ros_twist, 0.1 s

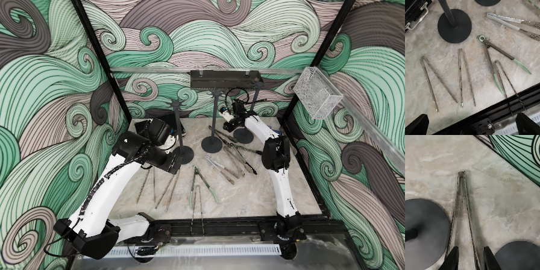R 571 -98 106, 47 33 -82, 65 -76 7, 27. L 199 199 297, 36 -16 -92, -41 -91 0, 94. Camera -147 74 865, 65 -2 -76, -2 -100 1

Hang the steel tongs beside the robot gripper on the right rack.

right_twist: {linear: {x: 0.032, y: 0.027, z: -0.107}, angular: {x: 0.00, y: -0.01, z: 0.07}}
right_gripper: {position: 0.027}
left_twist: {linear: {x: 0.000, y: 0.000, z: 0.000}, angular: {x: 0.00, y: 0.00, z: 0.00}}
left_gripper: {position: 0.094}
